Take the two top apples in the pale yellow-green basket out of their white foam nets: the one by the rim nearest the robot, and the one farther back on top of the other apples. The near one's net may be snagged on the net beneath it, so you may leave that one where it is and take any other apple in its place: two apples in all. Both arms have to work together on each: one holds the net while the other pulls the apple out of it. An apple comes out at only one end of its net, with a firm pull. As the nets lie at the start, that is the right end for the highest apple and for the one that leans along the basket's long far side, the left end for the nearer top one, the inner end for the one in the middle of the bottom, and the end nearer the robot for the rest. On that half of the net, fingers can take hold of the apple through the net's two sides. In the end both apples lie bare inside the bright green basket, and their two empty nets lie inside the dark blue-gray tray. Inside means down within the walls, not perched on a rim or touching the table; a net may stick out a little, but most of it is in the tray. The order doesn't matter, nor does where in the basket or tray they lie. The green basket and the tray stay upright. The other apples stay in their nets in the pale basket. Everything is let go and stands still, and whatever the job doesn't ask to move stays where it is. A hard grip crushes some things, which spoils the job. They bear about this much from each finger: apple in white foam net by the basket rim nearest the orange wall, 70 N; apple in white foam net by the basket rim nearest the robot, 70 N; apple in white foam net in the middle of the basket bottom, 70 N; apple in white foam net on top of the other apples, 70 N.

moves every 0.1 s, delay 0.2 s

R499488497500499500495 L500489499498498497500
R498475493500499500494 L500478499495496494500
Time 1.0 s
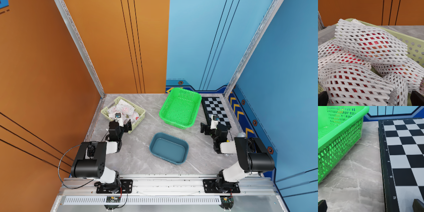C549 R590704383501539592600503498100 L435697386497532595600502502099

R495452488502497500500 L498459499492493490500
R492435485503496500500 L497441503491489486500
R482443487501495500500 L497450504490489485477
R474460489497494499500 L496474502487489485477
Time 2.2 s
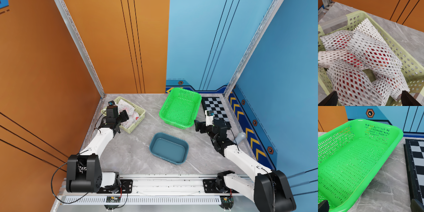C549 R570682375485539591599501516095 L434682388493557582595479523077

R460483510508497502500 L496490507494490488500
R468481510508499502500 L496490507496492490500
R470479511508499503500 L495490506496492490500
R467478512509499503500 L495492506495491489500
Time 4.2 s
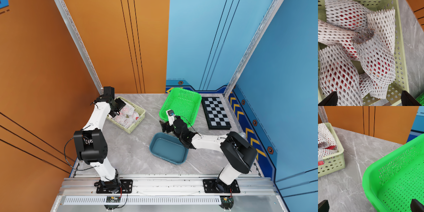C549 R511685380460532586590496543095 L431680398502585553565459564077

R454487508507495502500 L496495508492491488500
R462489505506496502500 L496496506494492490500
R462490505506496502500 L497498504493492490500
R460489505506496502500 L498498503492491489500
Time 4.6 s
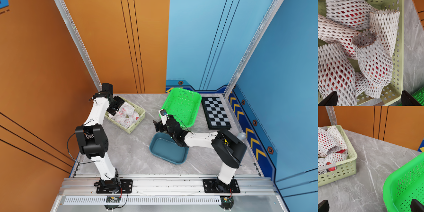C549 R499685381456530584588495548095 L431680400507588547557458571077

R453489507506495502500 L497496506492490488500
R462490504505495502500 L497497504493492490500
R463492506505495501500 L497499502491491489500
R461494509505494501500 L498499502490491488500
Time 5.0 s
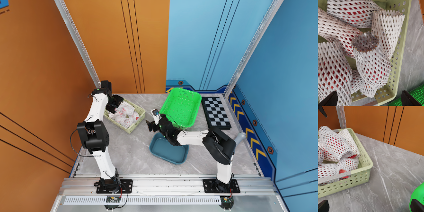C549 R487685382451528582585494553095 L430680402511591541548459577077

R456495511505493501500 L497498504490490488500
R459500513504493500500 L498501502489490487500
R467503513503494499500 L499502499489490487500
R474503514502495499500 L499501498490491488500
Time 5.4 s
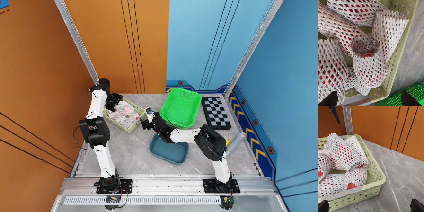C549 R476684386447524581583493556095 L429680405518592535539461584077

R482502512502496499500 L500505499492492490500
R487502509501496499500 L500507502494494493500
R490501508501497499500 L500509503495496495500
R492500508 L499508505497496496500
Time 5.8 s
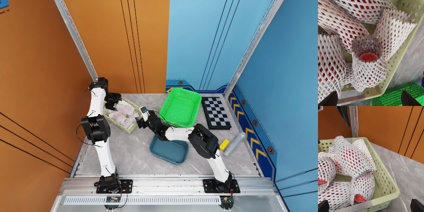C549 R469685389443523579580492560095 L429681406524593529530465589077

R494500508 L499505504498497497500
R496501506 L498504503499497498500
R497501505 L498505504500497498500
R498501504 L498507505
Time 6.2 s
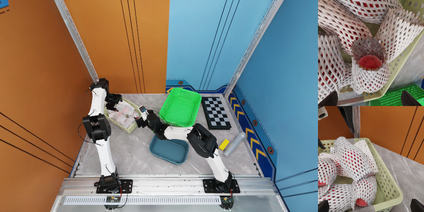C549 R467686391442523578579492561095 L429684407526593526527467590077

R498500504 L498508505
R498500504 L498506504
R498500504 L498504503
R498500504 L498503503
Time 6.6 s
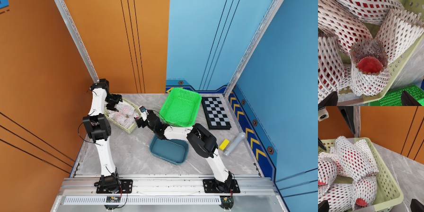C549 R467686391442524578579492561095 L429685408526593526527467591077

R498500504 L499503502
R499499503 L498502502
R499498502 L498502502
R499498501 L499502502
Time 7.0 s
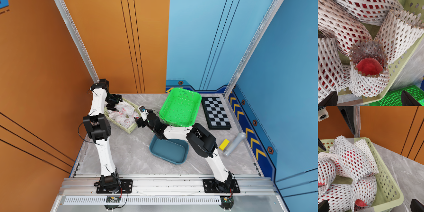C549 R467686391442524578579491561095 L429686408526593526527467590077

L499502502
L498502502
L498502502
L498502502
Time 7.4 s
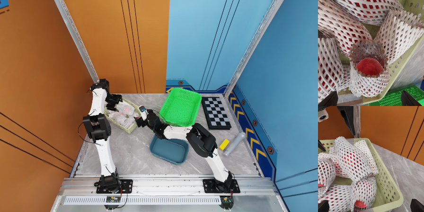C549 R466686392442523578579491561095 L429686408526593526526467590077

L499502502
L498502502
L498502502
L497511505499499498500
L496518507499500498500
L495520508
L496520508
L497517507
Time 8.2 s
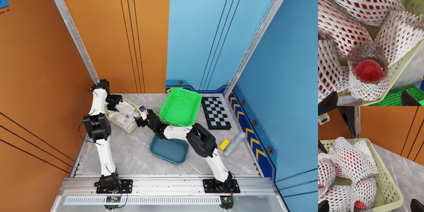C549 R466686392442523578579491561095 L429688409528593526526467591077

L498515507501500499500
L498514507
L498512506
L498512505
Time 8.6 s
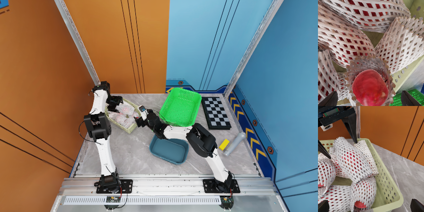C549 R466686392442523578579491561095 L429692410528593525525467591077

L499512505
L499513505
L499511504
L499509503
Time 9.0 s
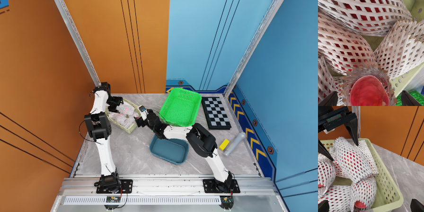C549 R466686392442523578578491561095 L429695411528592526525467591077

L500506502
L500505502500500499460
L500505501499500499460
L500505501499500499460
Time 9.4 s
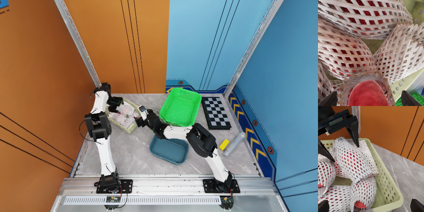C549 R466686392442523578578491561095 L429696412528592526525466591068

L500505500499500499460
L500505501499500499460
L500505500499500499460
L500505500
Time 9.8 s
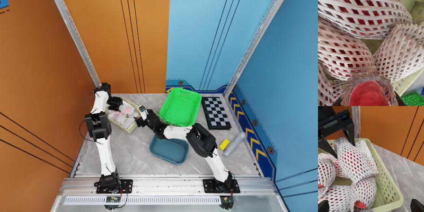C549 R466686392442523578578491561095 L429696412528592526525466591051

L500505501
L500505500
L500505500
L500505501
L500505501
L500505501
L500505500
L500505500
L500505500
L500505500
L500505500
L500505500
L499493500500500499490
L499481499501500500490
L499468498502500500490
L498456497504500500490
L499445496508500500490
L500440494510501500490
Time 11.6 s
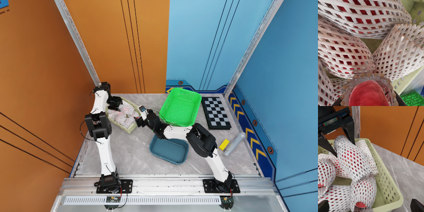C549 R466686392442523578578491561095 L428694412528592526525467591051

L500439494512501500490
L501432494516501501490
L501432494518501501490
L502433494518501501490
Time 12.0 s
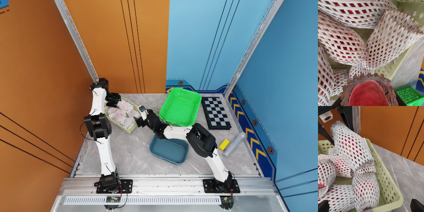C549 R466686392442523578578491561095 L428685412528591530525463589051

L501444496517501501490
L500456498514501501490
L499473501510500501490
L499482503507500501490
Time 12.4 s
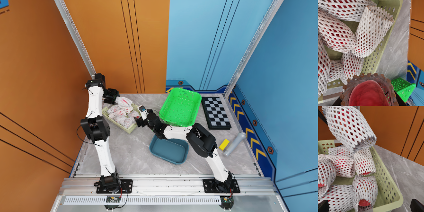C549 R466686392442523578578491561095 L428672411528588540525454585051

L499486503506500501490
L499487503505500500490
L499490504505500500490
L499492504504500500490
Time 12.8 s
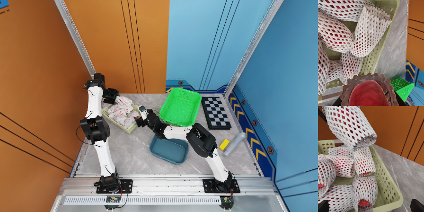C549 R466686392442523578578491561095 L428672411528587541525453584051

L499495505503500500490
L499496505
L499496505
L499494504503500500490
L499493504504500500490
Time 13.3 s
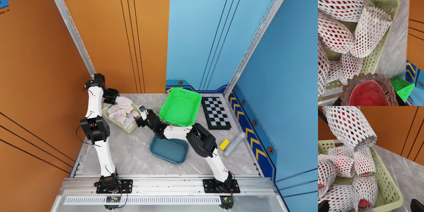C549 R466686392442523578578491561095 L428672411528587540525453584051

L499493504504500500490
L499493504503500500490
L499492504504500500490
L499491504504500500490
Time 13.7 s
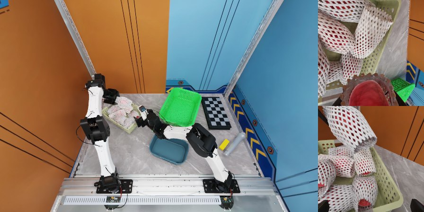C549 R466686392442523578578491561095 L428673412528587540525453585051

L499490503504500500490
L499490503504500500490
L499490503504500500490
L499490503504500500490
L499490503504500500490
L499490503504500500490
L499491503504500500490
L499491502503500500490
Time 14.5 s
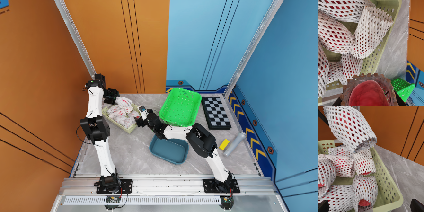C549 R466686392442523578578491561095 L428673412528587540525453585051

L500492501
L500492500
L500493500
L500493500
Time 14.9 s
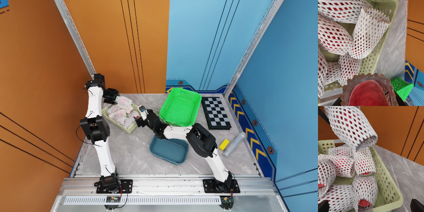C549 R466686392442523578578491561095 L428673413528587541525452584051

L500494500
L500495500
L500495499
L500495499
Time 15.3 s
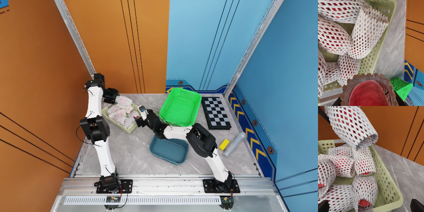C549 R466686392442523578578491561095 L428672413528586542525451584051

R501497494503497500500 L502491489504501499490
R502494489505494499500 L503487479508501497490
R504490482509491498500 L505480466512501495490
R505482478511488499500 L505464464519501495490
R505468476514487501500 L506456468524501495490
R504453476516486504500 L508462469524502495490
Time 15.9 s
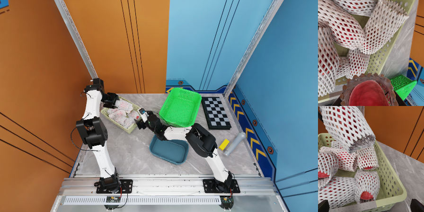C549 R467689390440525576576487564095 L429676406532586540523453585051

R504447475518486505500 L509473467522502495490
R504450475518486505500 L509482466520502494490
R504457474517486504500 L509486465520502494490
R505461474516486503500 L509486465521503494490
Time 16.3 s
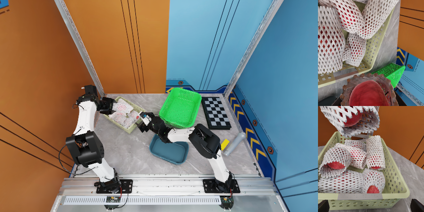C549 R468687383430520569565478573095 L430667390536575556518436574051

R505463473516486502500 L510487464522503494490
R505462473516486502500 L510489464521503494490
R505462472517485503500 L511491464521504494490
R505464472516485503500 L511492464520504495490
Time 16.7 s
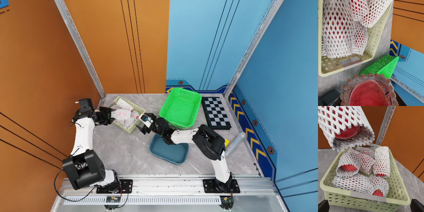C549 R469683377422514562556470577095 L432667378540564565512426566051

R506468472516485502500 L511495463520504495490
R505470472516486502500 L512496461519504495490
R505470472516486502500 L512497460519505495490
R505472468517485502500 L513497460519506495490
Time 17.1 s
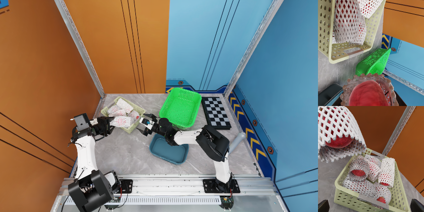C549 R470678370414508550543459580095 L433669363543549576505415552051

R505473465518484501500 L514499459518506495490
R505475469516485502500 L514499465515507496490
R504476466517484502500 L516500466513507495490
R503479462518482501500 L517502466512508494490
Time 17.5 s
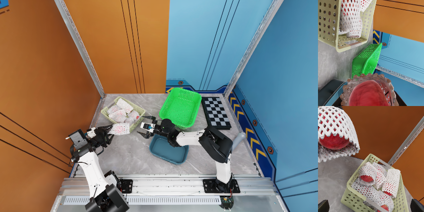C549 R470675362408505538530448580095 L434669350543534583500407538051

R503483458519481500500 L517504469510507494490
R502485456520480500500 L519503473509507494490
R502483457520480501500 L519499483507507495490
R503481457520480501500 L517494489507505497490
